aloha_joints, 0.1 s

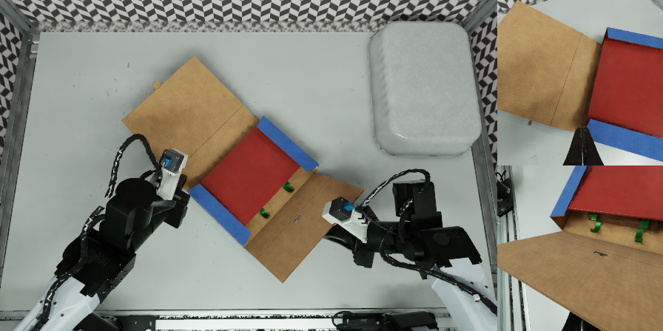R joints 6 69 40 -47 -47 -50, 198 -159 108, 8 75 -66, 89 -35 -29, 0. L joints -29 68 42 -15 -1 -1, 306 133 145, 65 -36 -66, -48 -88 1, 0. Camera 155 7 851, 25 -1 -97, -1 -100 1
[-0.511, 1.183, 0.733, -0.254, -0.021, -0.012, 0.00, 0.100, 1.207, 0.693, -0.817, -0.827, -0.866, 0.00]

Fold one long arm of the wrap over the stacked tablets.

[-0.511, 1.183, 0.733, -0.254, -0.021, -0.012, 0.00, 0.198, 1.301, 0.863, -0.889, -0.729, -0.780, 0.00]
